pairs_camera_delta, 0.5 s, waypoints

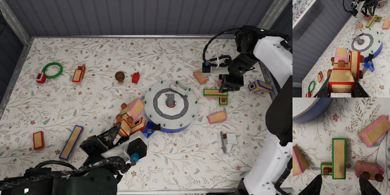R 296 -51 754, -15 45 88, 16 -87 47, 61. L -60 82 472, 38 -58 72, 57 76 31, 31. Camera 709, 2 -49 -87

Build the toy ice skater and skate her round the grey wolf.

R: position x=-8 y=+27 z=+46 rotation rx=-0.3 ry=-0.4 rz=+0.2 grip=-1 | L: position x=+0 y=+0 z=+0 rotation rx=+0.1 ry=+0.0 rz=+0.1 grip=-31
